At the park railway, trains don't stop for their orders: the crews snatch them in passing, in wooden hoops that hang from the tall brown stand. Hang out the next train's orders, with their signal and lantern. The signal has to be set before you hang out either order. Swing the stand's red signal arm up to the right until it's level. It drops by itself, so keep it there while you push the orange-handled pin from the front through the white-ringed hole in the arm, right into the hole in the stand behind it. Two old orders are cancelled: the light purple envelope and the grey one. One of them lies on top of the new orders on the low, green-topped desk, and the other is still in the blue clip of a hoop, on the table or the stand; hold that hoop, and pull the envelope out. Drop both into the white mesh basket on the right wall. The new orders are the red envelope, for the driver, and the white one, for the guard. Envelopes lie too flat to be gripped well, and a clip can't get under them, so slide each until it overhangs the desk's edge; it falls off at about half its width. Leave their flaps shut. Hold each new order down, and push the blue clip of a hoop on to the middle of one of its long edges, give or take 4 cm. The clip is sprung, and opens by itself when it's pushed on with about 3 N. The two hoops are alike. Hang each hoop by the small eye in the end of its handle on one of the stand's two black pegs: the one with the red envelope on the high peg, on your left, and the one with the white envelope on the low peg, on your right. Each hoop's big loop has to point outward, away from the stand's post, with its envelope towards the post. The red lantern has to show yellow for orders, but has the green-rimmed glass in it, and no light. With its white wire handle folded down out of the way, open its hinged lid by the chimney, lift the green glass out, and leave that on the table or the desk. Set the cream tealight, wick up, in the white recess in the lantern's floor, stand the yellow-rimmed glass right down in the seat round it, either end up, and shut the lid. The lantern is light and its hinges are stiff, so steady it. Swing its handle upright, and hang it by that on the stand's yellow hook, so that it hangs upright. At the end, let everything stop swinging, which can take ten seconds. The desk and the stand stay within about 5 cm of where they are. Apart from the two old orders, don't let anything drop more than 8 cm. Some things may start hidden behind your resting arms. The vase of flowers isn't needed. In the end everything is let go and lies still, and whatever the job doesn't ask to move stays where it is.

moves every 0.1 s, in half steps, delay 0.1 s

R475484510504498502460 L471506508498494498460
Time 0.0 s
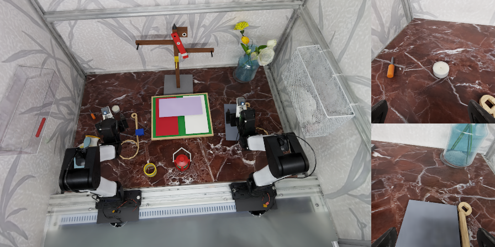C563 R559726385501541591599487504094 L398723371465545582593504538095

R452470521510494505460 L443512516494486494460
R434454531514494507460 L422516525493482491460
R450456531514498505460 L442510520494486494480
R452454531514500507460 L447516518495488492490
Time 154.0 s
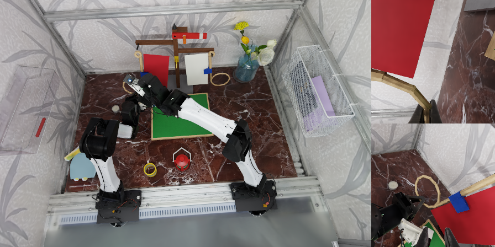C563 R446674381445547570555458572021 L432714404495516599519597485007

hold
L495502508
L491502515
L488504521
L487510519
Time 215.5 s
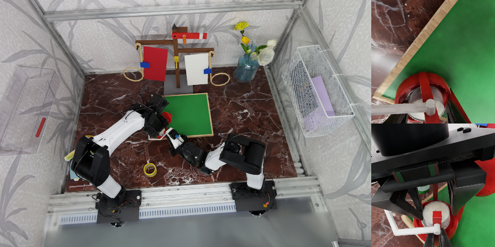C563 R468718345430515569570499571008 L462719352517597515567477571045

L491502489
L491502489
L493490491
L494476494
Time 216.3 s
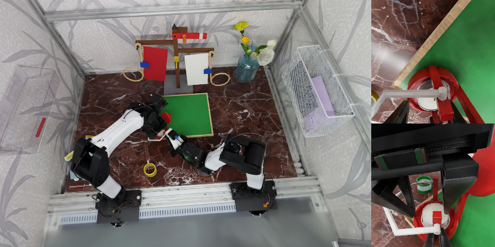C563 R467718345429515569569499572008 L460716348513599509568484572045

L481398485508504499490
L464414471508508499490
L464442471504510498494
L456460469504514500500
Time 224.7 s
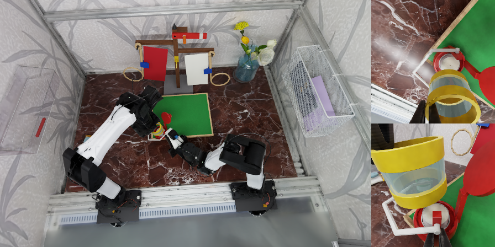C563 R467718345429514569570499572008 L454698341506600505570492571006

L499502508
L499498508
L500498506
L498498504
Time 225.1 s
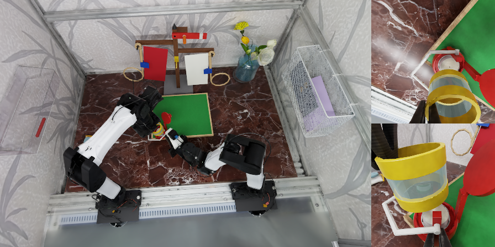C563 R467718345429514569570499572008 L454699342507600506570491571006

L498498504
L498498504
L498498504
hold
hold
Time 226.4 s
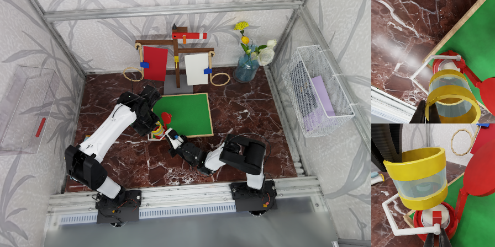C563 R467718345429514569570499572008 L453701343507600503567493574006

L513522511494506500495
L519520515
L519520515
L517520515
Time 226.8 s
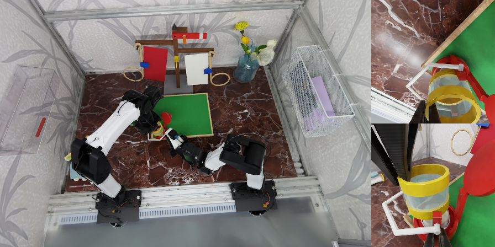C563 R467718345429514569570499572008 L454706345506600498567498574006

L511514515504504500495
L507516511506504500495
L503518508
L502520506
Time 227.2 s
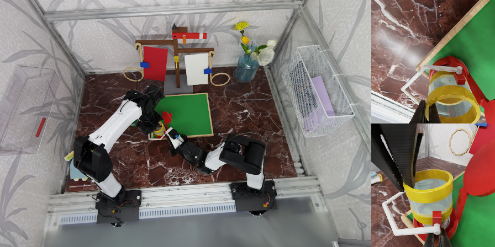C563 R468718346430515570570499571008 L455707346508600498567497574006

L500522506
L500528502
L498524502
L498518502502504504495
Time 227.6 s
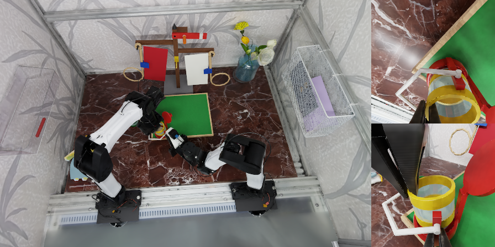C563 R468718346430515570570500571008 L456710346509600498568495573006

L496512502502504504495
L496510502502504504495
L496510502502504504495
L498510502502504504495
L496508502502502504495
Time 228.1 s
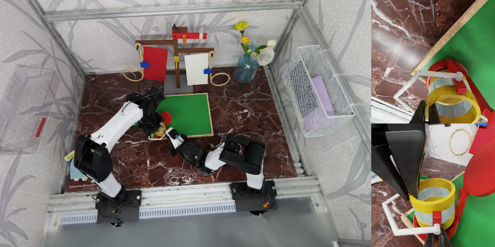C563 R468718346430515570570500571008 L456711347509600498568495573006

L496506502
L494504502
L494502500
L496502500
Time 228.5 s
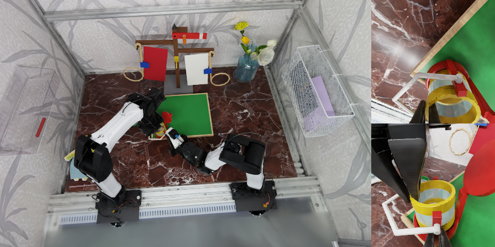C563 R468718346430515570570500571008 L456711347508600499569495573006

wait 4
L496500498
L496502498
L494502496
L492502493
L492502493
L492502493
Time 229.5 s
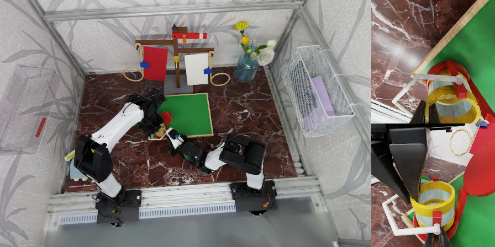C563 R468718345430515569570499571008 L456712346507600499569496572006

L492502493500500502521
L492502493500500502521
L492502495498500502516
L500494498
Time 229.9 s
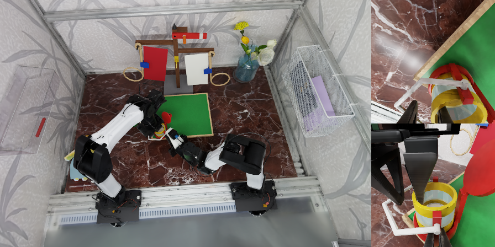C563 R467718345429515569570499572008 L455713346505600499569497572025

L504492498
L504492498
L504492498
L504492498
L504478498
L504466498
L506456500
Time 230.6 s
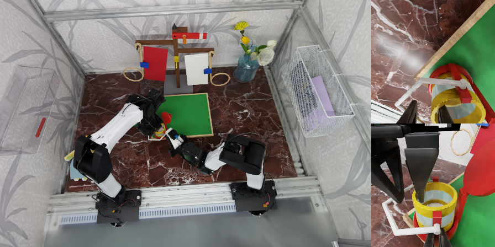C563 R467718345429515569570499572008 L455711346506600500569496572025

L508456499500500498500
L514454497504498498500
L518454495510498499500
L516468495508498501500
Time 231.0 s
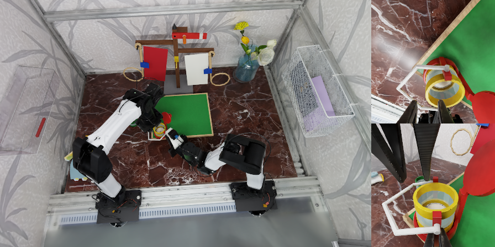C563 R467718345429515569570499572008 L456704348507600503568493573025

L510480495506498500500
L504492496
L502496496
L504496496
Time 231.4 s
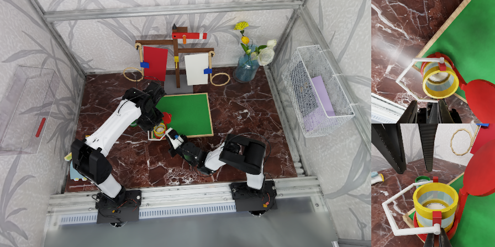C563 R467718345429515569570499572008 L457701348508600505568491572025

L504496498
L504496498
L502498498
hold
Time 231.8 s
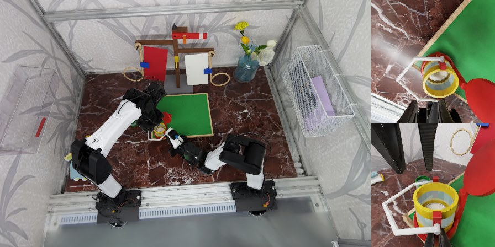C563 R467718345429515569570499572008 L457701347507600506568491573025

hold
hold
hold
hold
L506474504504500494475
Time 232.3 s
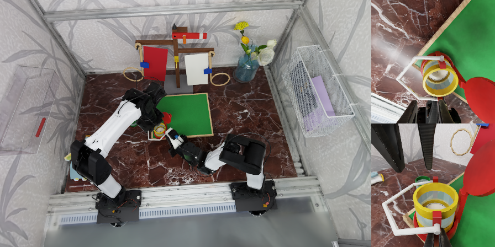C563 R467718345429515569570499572008 L457700347507600506567490573025

L511446509511502489475
L519422513515502483491
L521412514517504479500
L534432524513504481500
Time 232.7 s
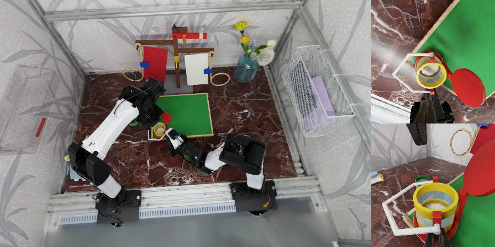C563 R467718345429515569570499572008 L459692350512598513567482572000

L548456535509504483500
L559480550507504484500
L568502557503504486500
L564532557494502496500
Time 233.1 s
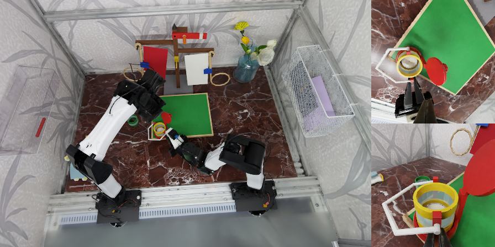C563 R467718345429515569570499572008 L464683355520596522566471569000

L560548556490500501500
L553562550486500505500
L539570539483500509500
L521566521487500509500
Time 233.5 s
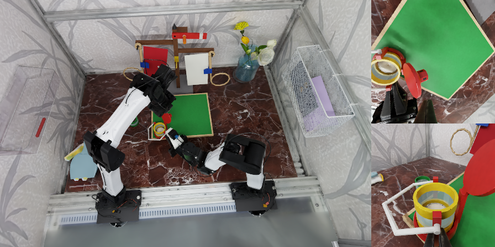C563 R467718345429515569570499572008 L473689363519597518567474570000

L506560506491500507500
L487534489496498504500
L475512478
L470484474
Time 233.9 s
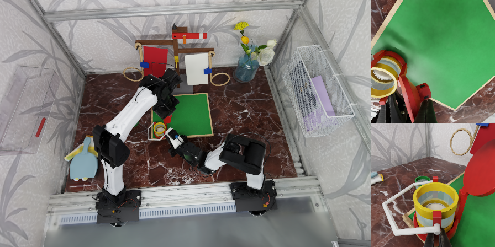C563 R467718345429515569570499572008 L474698363514598511568482571000

L464476467
L462488465
L456504465502500498500
L454520465
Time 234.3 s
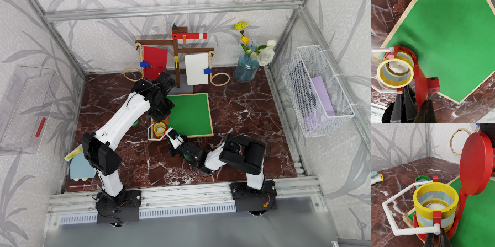C563 R467718345429515569570499572008 L469694356516598514567479571000

L454526465
L464534473
L469542480502504496500
L479546488504504494500
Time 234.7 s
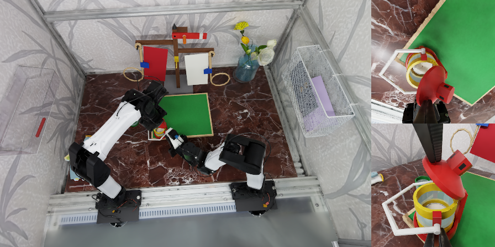C563 R467718345429515569570499572008 L461698349515598513567480572000

L484546495504504494500
L496540504507504492500
L501538508505504492500
L505524512505504492500
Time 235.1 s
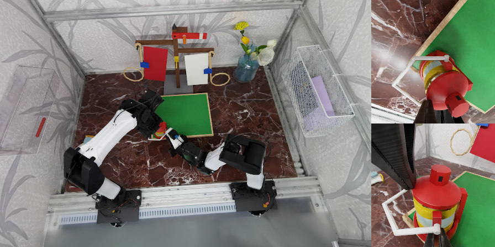C563 R467718345429515569570499572008 L457705345514598513567481572000

L505512514504502494500
L496490502509502489500
L485472489515502483500
L475466478522504477526
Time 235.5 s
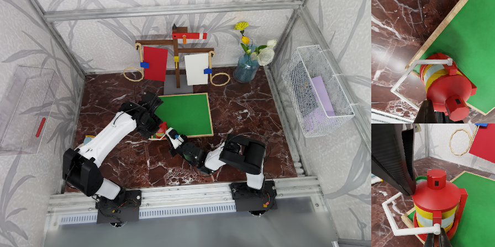C563 R468718345430515570570499571008 L457706345516597516566477571000

L474468476526504472526
L478490476530506468518
L481506479533508464500
L487512485537510460500
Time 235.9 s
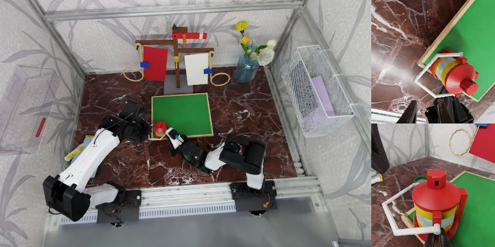C563 R468718345430515570570499571008 L449703338527592528561461569026

L494508494541512457500
L505510508537518456500
L515510517533522458500
L522506524527524464500
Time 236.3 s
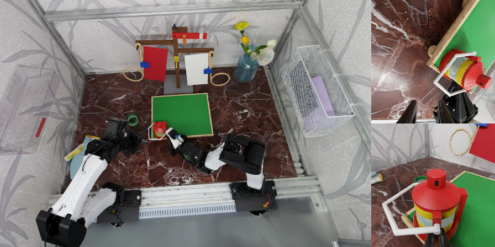C563 R468718345430515570570499571008 L444708333542581541552442562026

L525502522524526468500
L525496520524524472500
L523494520524522474500
L519496515522520475500
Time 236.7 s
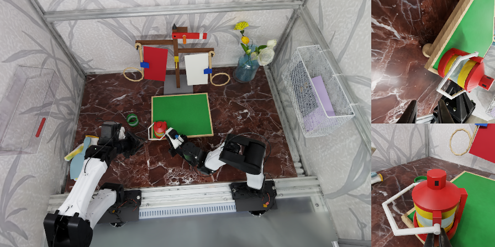C563 R468718345430515570570499571008 L444712334554573542547432556026

L517496515522520477500
L515496515519518479500
L515494513517516485500
L513490511515514489500
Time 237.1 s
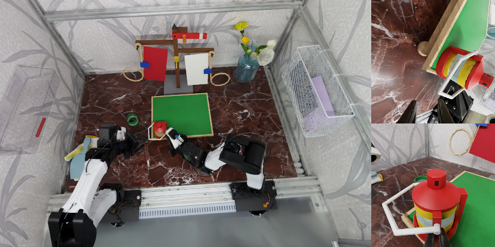C563 R468718345430515570570499571008 L445714335562566543543426551026

L511488511515510491500
L509490511513508493500
L507492509510508495500
L507490509508508495500
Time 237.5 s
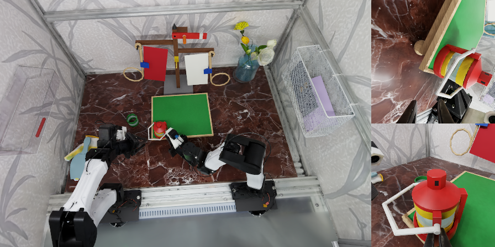C563 R468718345429515569570499571008 L446714335564563543543424548026

L505492508506506496500
L504496504504504496500
L502496504
hold
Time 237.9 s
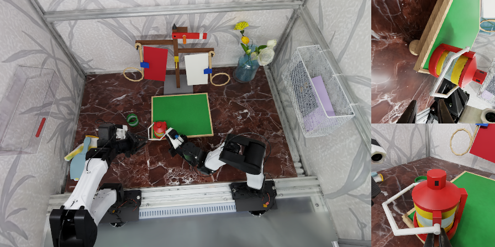C563 R468718345429515569570499571008 L446713336567561543542421545026

hold
hold
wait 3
L506506504
L511512511498502502500
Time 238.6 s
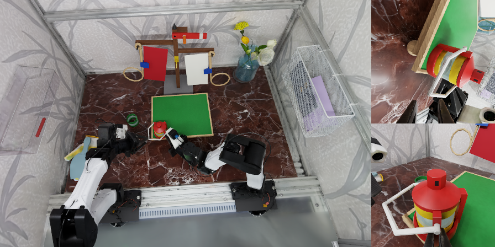C563 R468718345429515569570499571008 L446712337567560543542421544026

L517514517
L519514521
L518510523500500502500
L516510527
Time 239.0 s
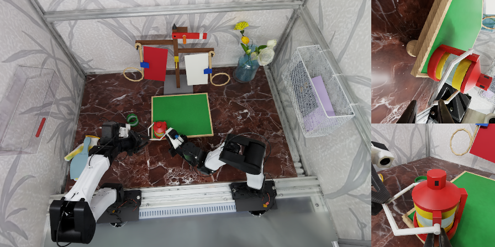C563 R468718345429515569570499571008 L449715338569561540543422544026

L509496521495498508492
L503478514491496513492
L499458512487496519495
L498454506480496525500
